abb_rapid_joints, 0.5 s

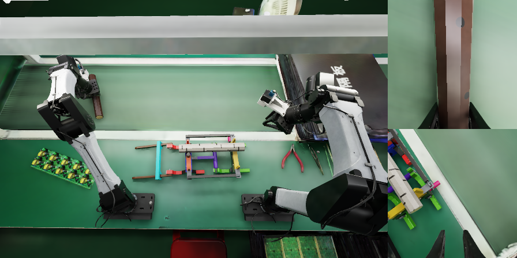R joints -13 83 71 -71 -28 -68, 279 -253 181, 21 44 -88, 84 -54 -7, 24. L joints 27 148 131 -58 2 6, 500 517 21, 24 9 -97, 35 -94 0, 35. Camera 3 5 773, 38 2 -92, 1 -100 -2
T_ROB_R: MoveAbsJ [-13.1,83.4,70.9,-71.0,-28.1,-67.9], vmax, fine, tool0;
T_ROB_R: g_MoveTo 24.0;
T_ROB_L: MoveAbsJ [26.8,148.1,130.6,-57.8,1.7,5.6], vmax, fine, tool0;
T_ROB_L: g_MoveTo 35.3;

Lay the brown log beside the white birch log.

T_ROB_R: g_MoveTo 24.1;
T_ROB_L: MoveAbsJ [26.5,142.4,135.9,-64.9,1.8,6.6], vmax, fine, tool0;
T_ROB_L: g_MoveTo 0.0;
